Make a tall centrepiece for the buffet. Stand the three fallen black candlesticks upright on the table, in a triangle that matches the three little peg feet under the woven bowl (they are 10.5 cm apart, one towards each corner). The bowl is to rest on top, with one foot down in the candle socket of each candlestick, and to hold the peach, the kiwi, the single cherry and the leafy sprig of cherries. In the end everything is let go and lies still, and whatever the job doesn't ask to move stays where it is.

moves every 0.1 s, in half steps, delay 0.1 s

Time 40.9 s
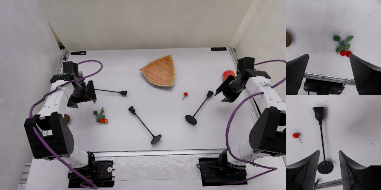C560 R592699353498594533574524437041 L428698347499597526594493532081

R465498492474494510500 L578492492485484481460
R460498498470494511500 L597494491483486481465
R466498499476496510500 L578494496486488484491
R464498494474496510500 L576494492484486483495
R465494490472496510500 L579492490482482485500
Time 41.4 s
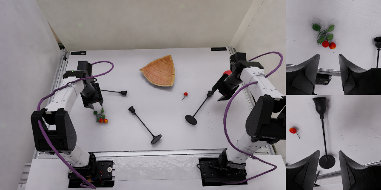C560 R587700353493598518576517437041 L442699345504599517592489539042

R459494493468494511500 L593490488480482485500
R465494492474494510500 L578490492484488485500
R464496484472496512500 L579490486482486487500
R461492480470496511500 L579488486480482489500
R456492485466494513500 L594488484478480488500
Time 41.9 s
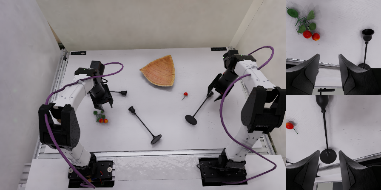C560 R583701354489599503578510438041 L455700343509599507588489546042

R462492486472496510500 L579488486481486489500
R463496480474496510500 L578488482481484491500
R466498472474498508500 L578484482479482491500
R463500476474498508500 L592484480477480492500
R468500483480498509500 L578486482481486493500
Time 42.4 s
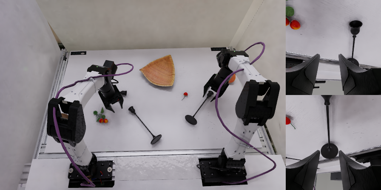C560 R578703353486599490580504440041 L470700342513599498585490552042

R475508482485500508500 L576488478479484493500
R484516483491502507500 L577488476479482495500
R488524484493502505500 L589488476477480494500
R488524484493502503500 L574490477481486495500
R488514488495502503500 L568498480483486495500
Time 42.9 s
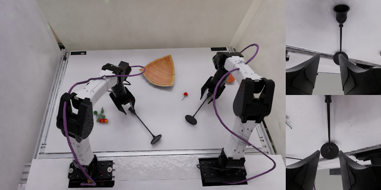C560 R577706351485598485580503440041 L483700339515598490582494557042

R489504494 L555500486486486496500
R489500494 L554504490491488494500
R489498492495502503500 L554504492493492495500
R489498490493502503500 L547500495495494493500
R489498490493502503500 L533504499497494495500
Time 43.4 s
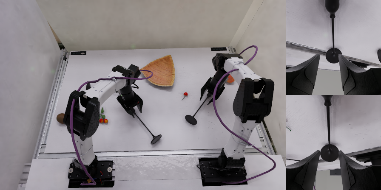C560 R576707351485598487579504439041 L490703336516598485579497562042

R491498491493500503500 L522506501497494495500
R495498491 L516508499499496496500
R497498491 L513512494
R501500496 L510518487494498497500
L507520483492498499500
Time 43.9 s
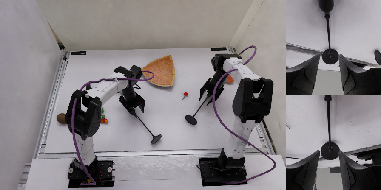C560 R575707350484597484579503439041 L491705337517598486577496563042

L508514485492498499500
L508508487494500499500
R501498504 L510506489494500497500
R501498504 L508506489494500499500
R501498504 L508506487494500499500
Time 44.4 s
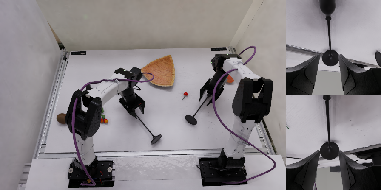C560 R575707350484597483579503439041 L492706337517598486577495563042

R501498504 L506504487492500499500
R501498504 L506504489494500499500
R501498504 L504504490
L501502494
L499500496
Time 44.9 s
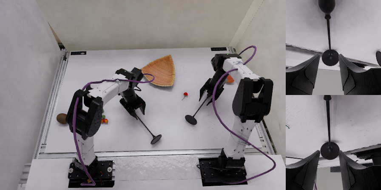C560 R575706350484597484579503439041 L492706335517597484577496563042

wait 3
R498520498 L501514496
R497538495498502500500 L503530494
R495556491 L507546493
R492566487 L512552498500502498500
R492558489 L514544504
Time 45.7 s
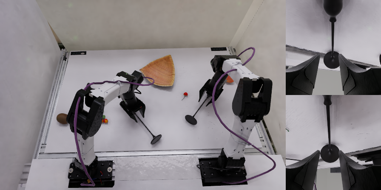C560 R575712349484597482579502439041 L492713332516597480577500563042

R491548494 L515538508505500497500
R490538498 L513530508507500497500
R490534496 L513526508507500497500
R491532493 L511522506507500497500
R493530493502502500500 L511520508507500497500
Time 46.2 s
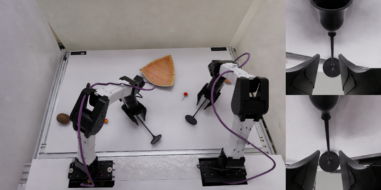C560 R574717349484597483579503439041 L493718332516597481577500563042

R493528491 L509520506505500497500
R493526493 L511520508
R493522495 L509520506
R493518495 L509514506
R493516493 L507506505
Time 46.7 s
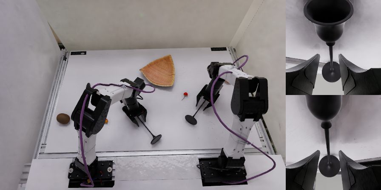C560 R574720349484598485579504439041 L494721331516597481577499563042

R493514491 L507502507
R494512489 L505502507
R494512489 L505502507
R494510489 L505500507
R497504495 L505500507
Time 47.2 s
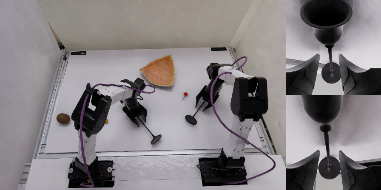C560 R573721348484597484579503439041 L494721332517597482577498563042

L503500505
hold
hold
hold
hold
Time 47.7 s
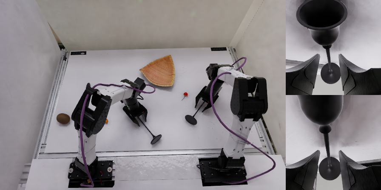C560 R573722348484597484579503438041 L495721332517597483577497563042

L500500500500500500460
L500500500500500500460
L500500500500500500472
L500500500500500500495
L500500500500500500495
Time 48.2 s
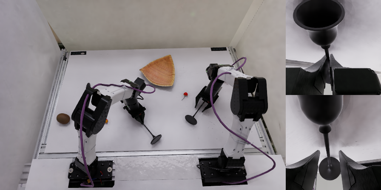C560 R573722348484597484579503438041 L495721332517597483577497563006

L500500500500500500495
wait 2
L503462505504500499495
L507424509507500497495
L503392521516502502495
L497364532525502508495
L491366543540504514495
L483382544545504521495
L480408549551504524495
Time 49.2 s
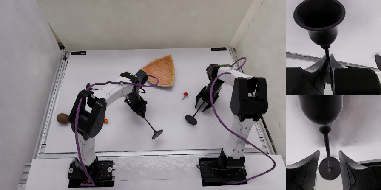C560 R573722348484597484579503438041 L496705338512599498580491560006

L483424558553502527495
L481430566557502525495
L483424570559500524495
L482418574563500524495
L484412576565500522495
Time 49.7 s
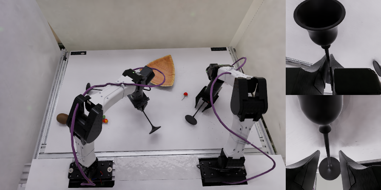C560 R573722348484597484579503438041 L495700344496598521584492554006

L489410583568500521495
L491408586570500519495
L489416583568500521495
L486420579567500523495
L488418579569498523495
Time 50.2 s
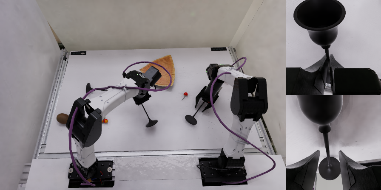C560 R573722348484597484579503438041 L494696353483587547586490549006

L488414577571498523495
L488418575571496525495
L489422571569494527495
L489424569568492529495
L489430567568490529495
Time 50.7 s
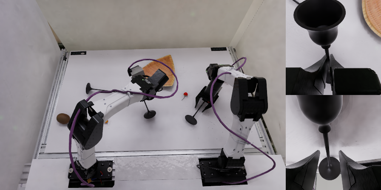C560 R573722348484597484579503438041 L496690361474566570589488544006

L488434561568488529495
L487436557568484529495
L488438551566482531495
L489438545568478529495
L488454535562476528495
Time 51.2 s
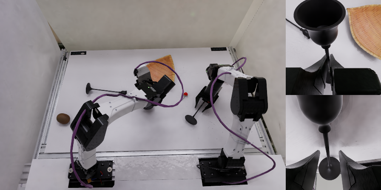C560 R573722348484597484579503438041 L497688366465542584589488543006

L486466526557474525495
L484464522546478519495
L483468516534482514495
L482466513525486510495
L484470510521486509495
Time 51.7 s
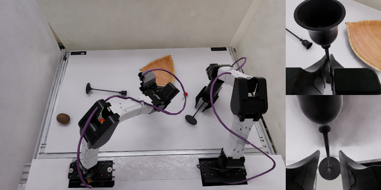C560 R573722348484597484579503438041 L498689369458524587588489546006

L485480508517488511495
L485486508515488510495
L487482506515490508495
L487474506515490506495
L485468506515490506495
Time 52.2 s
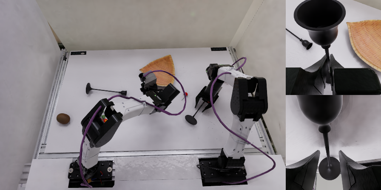C560 R573722348484597484579503438041 L498692370457523587588492546006

L485468506515490506495
L485468506515490506495
L485468506515490506495
L485466506515490506495
L485468504515490506495
L487472504514492504495
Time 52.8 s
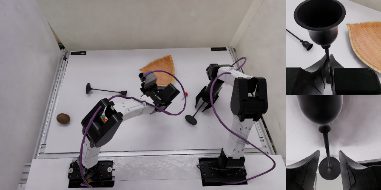C560 R573722348484597484579503438041 L497691370455520587588492548006

L491478503510494504495
L496484501506496501495
L496490501
L498494500
L500496500
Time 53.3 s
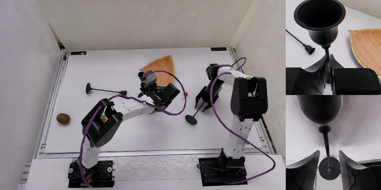C560 R573722348484597484579503438041 L496689370452515586586492550006

hold
hold
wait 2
L502496500
L502496502
L504496503
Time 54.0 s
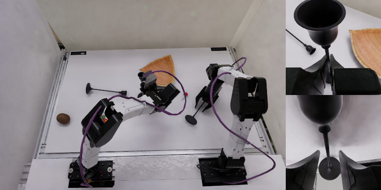C560 R573722348484597484579503438041 L496689370452516586586493550006

L504496503
L504498503
L502498500
hold
hold
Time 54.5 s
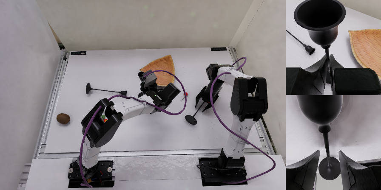C560 R573722348484597484579503438041 L496689370452516586586492550006

L502512500498502502495
L502524502495502503495
L502534502495500505495
L502542500493500507495
R500500502502500500460 L504546501493502509495
R500500502502500500460 L502548500490502511495
R500500500502500500473 L502540500493502509495
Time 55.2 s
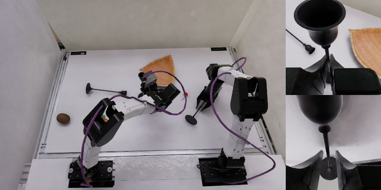C560 R573721348483597484579503438006 L496691371451516586586493550006

R500500502500500500495 L502534500493502507495
R500500502500500500494 L502532500495502507540
R499500504502500500494 L500532500495502505540
L500532500495502505534
L498532498493500507500
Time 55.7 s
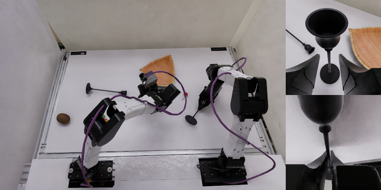C560 R573721347483597484579503438006 L497691371452516586586492550044

L497534495493500509500
L497530495493500509500
L497518495495500505500
R499464508504500501494 L502474490501500496500
R500426512508500499494 L508440485506500489500
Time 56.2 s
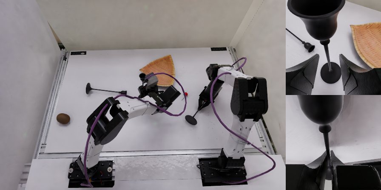C560 R573721348483597484579504438006 L496696370451517585586498550044

R491400519515498492494 L518444477506500491500
R484384522519496485494 L529446470505502493500
R486412510513496484494 L524456473505502495500
R472442514516496478494 L517464468
R464464521520498473494 L512466465
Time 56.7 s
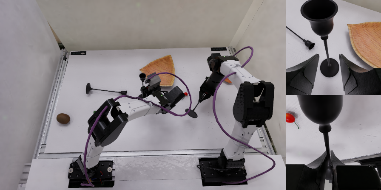C560 R570705352490599498581507442006 L500690366452518586587496549044

R455472527528498466494 L510462461
R446468536538498464494 L509462455502498500500
R454468537540500466494 L471464453498492502500
R466476537540504468494 L438462454496486499500
R477486531533506471494 L417462459494482499500
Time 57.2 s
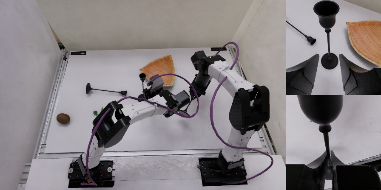C560 R558701354506599515586503449006 L500686359450519585586495551044

R481490531533508473494 L407462461495480493500
R479490529532506475494 L394458463494476489500
R475486528534504475494 L384458463494472487500
R486486526529506480494 L414466470494478489500
R485484528531506483494 L418478471494478489500
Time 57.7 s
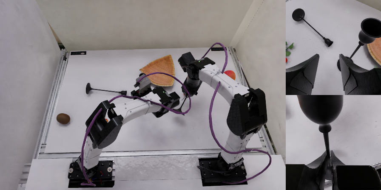C560 R552700356517594530587501450006 L484682356440524577578493563044

R485484528533506481494 L414490468489476490500
R479480529538504480494 L398494466488472488500
R467476531544502479494 L389494470489466482500
R462472535548502477494 L389496474492464476500
R474472534544506481494 L413500476493470479500
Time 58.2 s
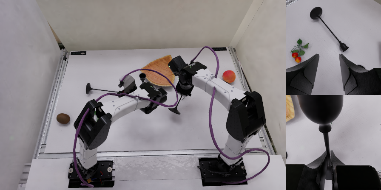C560 R546698357523587544588501453006 L468682354431531565566493574044

R472468536550506480494 L418508479489468478500
R470464538554506480494 L422516484488466474500
R464470537559506475494 L427524501487462470500
R456474536561506475494 L433526514487460466500
R458470536563508475494 L454524533488462464500
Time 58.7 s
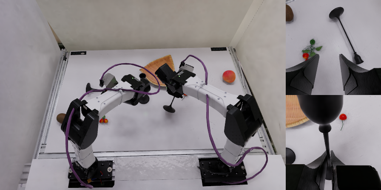C560 R537696359529572563590502456006 L451686354422545544545491589045

R460468536565508476494 L476522549490466460500
R462466533567510476494 L495530568488468460500
R463470531567512476494 L503540573482472461500
R478480527554512480494 L510532552485482469500
R482484523549514482494 L519536546484486473500
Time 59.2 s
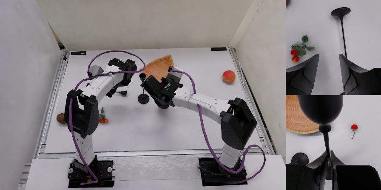C560 R527692361534545582591506459006 L446692370427564523520488597045

R487484520547514483494 L524536538486486473500
R483484516548514481494 L531536549488486474500
R480498509544512481494 L524548540487486478500
R483506507540512480494 L512548524487486482500
R489512508535512481494 L510540512488488486500
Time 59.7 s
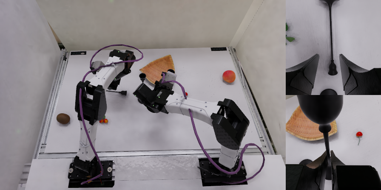C560 R523691362537529588591507459006 L450700379433573516513491599045

R493510509531512483494 L511530510492490487500
R497506508527510486494 L509516506495492491500
R501506508520510487494 L502514500495494493500
R503510507516508488494 L496512497497496495500
R505516507514508486494 L493512495
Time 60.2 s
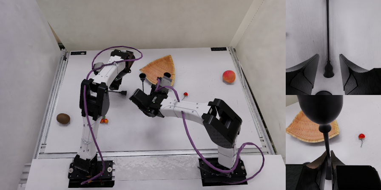C560 R521694362540522589591507458006 L451705382436576512510493599045

R503518505512508486494 L493516495496500499500
R505520505512508486494 L493520493
R506520503510508485494 L493522493
R506516503510506485494 L493518495
R506508503512506488494 L493512495
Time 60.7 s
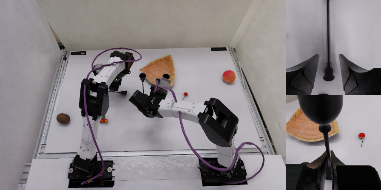C560 R521697362540521589590505458006 L450708381436576511510494599045

R506504503512506488494 L493506495
R506504503512506488494 L495502495
R506502503512506488494 L495500493
R506504503512506488494 L495498493
R506502503510506487494 L495500493
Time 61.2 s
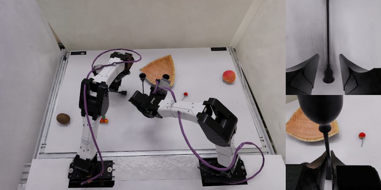C560 R521697363541520589590505457006 L450709382436576511510494599045

R506498501507506491494 L497498493
R506492501507504493494 L499498496
R504488501507502497494 L500496498
R502486502 L500496498
R500490502 L500496498
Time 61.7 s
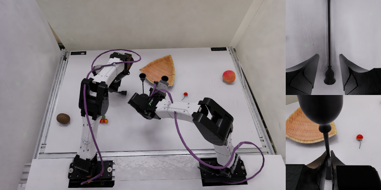C560 R522698363544514589589502455006 L449710381436576510510495599045

R500494500 L500494498
L502494500
L500494500
L500494500
R500496500 L500494500
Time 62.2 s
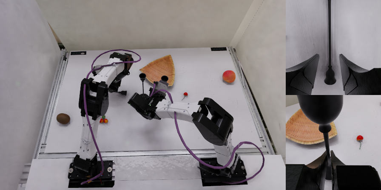C560 R522698363544513589590501456006 L449710381436576510510495599045

R498494500 L500494500
R498494500 L500494500
R498494500 L500494500
R498494500 L500494500
R498496500 L500494500
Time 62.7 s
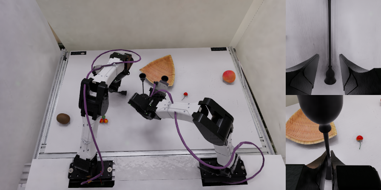C560 R522697363544513589590502456006 L449710381436576510510495599045

L500496500
hold
hold
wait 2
R498514500496500497494 L484518501
R500528500495500495494 L469534505500502502500
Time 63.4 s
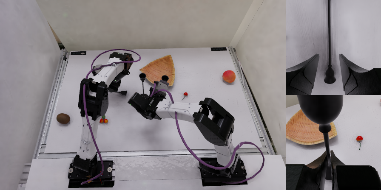C560 R523697363544513589590501456006 L448710380436576510510496599045

R498536500493500493494 L458550508
R498544502493500493494 L455556517
R498548502491500491494 L464550525508502501500
R496552501491500491494 L469542528510504500500
R496544501493500493494 L483524528510504500500
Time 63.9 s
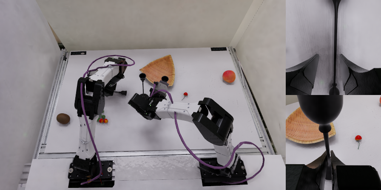C560 R523700363544514589589498455006 L440719379436577506508499600045

R495536503495500495494 L492514523510504502500
R493528503496500497540 L499502522510504502500
R493526503496500497540 L501500516508504503500
R493526503496500497534 L500500512506504503500
R493526503 L500498512506502503500
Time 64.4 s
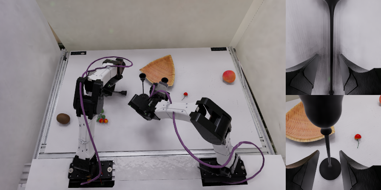C560 R523701363545514588589498455045 L439721381437577508509496600045

R495526503495500495500 L498498510
R500522500495500495500 L499498508
R500512500 L497498506
R493476495501500506500 L498498502
R485444492506498513500
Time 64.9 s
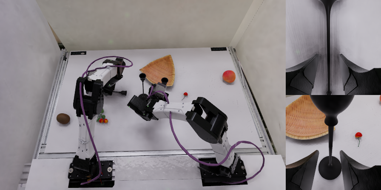C560 R523704363545514588589495455045 L439721382436576510509494599045

R479450480504498511500
R481468469501498504500
R484468461
R490474458
R506484452491504493500
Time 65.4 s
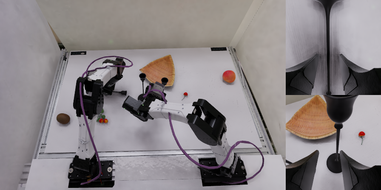C560 R516696359543515589590502457045 L439721382436576511510494599045

R518488448487506492500
R554488452477512492500
R584488455471518493500
R604488460464522494500
R612484457460524500500
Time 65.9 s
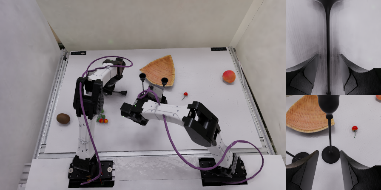C560 R520696351547522585588494453045 L439721382436576511510494599045

R620482456455528503500
R595486464463522502500
R585498459459522504500
R584512453453520503500
R585520451448520510500
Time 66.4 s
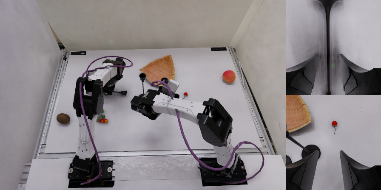C560 R535695345558543570580486442045 L439721382436576511510494599045

R582518452447522518500
R568516452446520524500
R554520452445516528500
R542526452445510530500
R535528455446508532500
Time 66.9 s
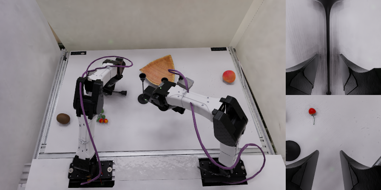C560 R546696340559565548574480436045 L439721382436576511510494599045

R522526461450504537500
R511522467453502541500
R502520474456498546500
R493516481460494550500
R482506497467490556500
